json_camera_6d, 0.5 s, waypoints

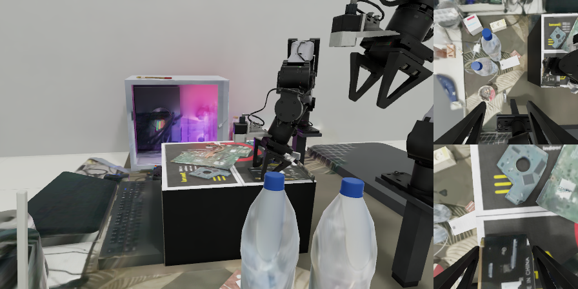R 112 64 756, -42 88 23, -9 -30 95, 85. L 252 -81 488, -42 88 20, -16 -29 94, 68. Camera 507, 1 -96 -29
{"right": {"position": [0.112, 0.064, 0.756], "rotation": [-0.901, -0.382, -0.206, -0.091, -0.297, 0.951], "gripper": 0.085}, "left": {"position": [0.252, -0.081, 0.488], "rotation": [-0.894, -0.363, -0.263, -0.159, -0.293, 0.943], "gripper": 0.068}}

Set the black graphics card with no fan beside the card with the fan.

{"right": {"position": [0.113, 0.064, 0.758], "rotation": [-0.901, -0.381, -0.207, -0.090, -0.303, 0.949], "gripper": 0.092}, "left": {"position": [0.252, -0.081, 0.488], "rotation": [-0.894, -0.363, -0.263, -0.159, -0.293, 0.943], "gripper": 0.069}}
